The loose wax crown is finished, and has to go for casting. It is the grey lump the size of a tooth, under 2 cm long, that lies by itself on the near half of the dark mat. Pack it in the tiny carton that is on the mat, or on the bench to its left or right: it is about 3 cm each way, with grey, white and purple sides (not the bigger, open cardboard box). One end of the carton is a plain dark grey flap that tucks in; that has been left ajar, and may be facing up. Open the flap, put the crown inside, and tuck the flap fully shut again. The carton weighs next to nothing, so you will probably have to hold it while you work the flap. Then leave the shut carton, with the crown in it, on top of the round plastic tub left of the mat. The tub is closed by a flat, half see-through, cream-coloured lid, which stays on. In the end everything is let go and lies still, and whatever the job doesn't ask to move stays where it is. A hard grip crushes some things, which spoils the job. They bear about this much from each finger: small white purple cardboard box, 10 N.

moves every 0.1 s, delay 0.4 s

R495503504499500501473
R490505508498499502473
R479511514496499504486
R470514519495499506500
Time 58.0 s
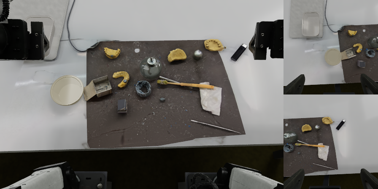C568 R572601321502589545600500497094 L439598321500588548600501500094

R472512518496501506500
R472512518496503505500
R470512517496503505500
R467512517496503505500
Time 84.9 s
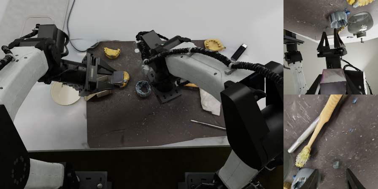C568 R517669318499600499544500410046 L484639317588547504501490599035

R502509496
R502508496
R502508496
R501507497
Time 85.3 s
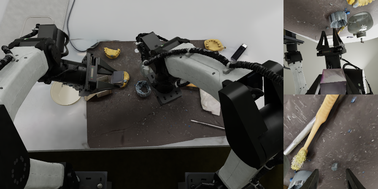C568 R517670317499600498544499410046 L484639317588547504501490599035

R500505499
R499502500
hold
hold
hold
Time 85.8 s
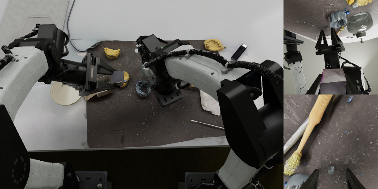C568 R518672316500600497544497410046 L484639317588547504501490599035

hold
hold
R500500500
R500501500
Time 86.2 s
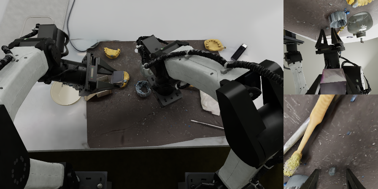C568 R518672316500600498545498411046 L484639317588547504501490599035

R500501500500500501463
R500501500500500501463
R500500500500500501483
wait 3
R500492500
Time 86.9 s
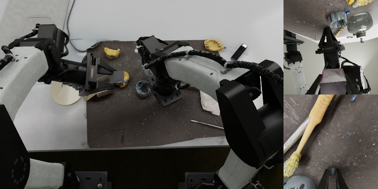C568 R518673316500600498545498411012 L484639317588547504501490599035

R500483501
R498469501500498502500
R496454501500496502500
R491446504503490506500
R488445504504485508500
R487452500504481509500
R486457498503478509500
R484459498504476510500
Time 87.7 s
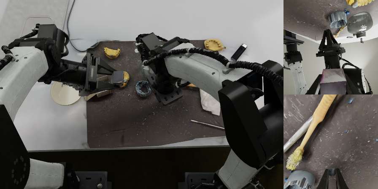C568 R517668317500600497548497412012 L484639317588547504501490599035

R483457499506475511500
R482455499507475512500
R482455499508474512500
R481455499509474512500
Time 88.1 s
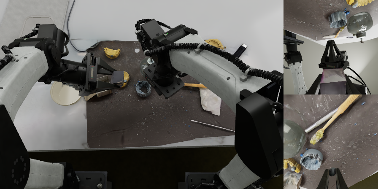C568 R514658318493600500562504422012 L484639317588547504501490599035

R481455498510474512500
R482455497511474512500
R482454497512474512500
R483453497512474512500
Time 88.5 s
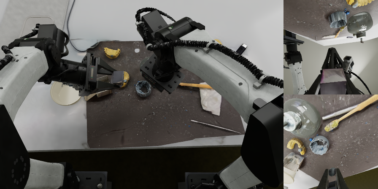C568 R511650319485599502578513439012 L484639317588547504501490599035

R483453496513474512500
R483453495514474511500
R483453494514475511500
R482457495514477511500
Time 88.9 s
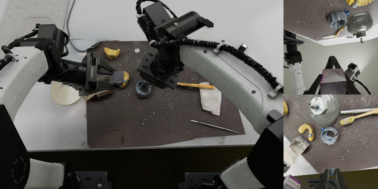C568 R507643318476597504589524460012 L484639317588547504501490599035

R482462496513479511500
R483472497510485509500
R484478499508490508500
R485481501507493508500
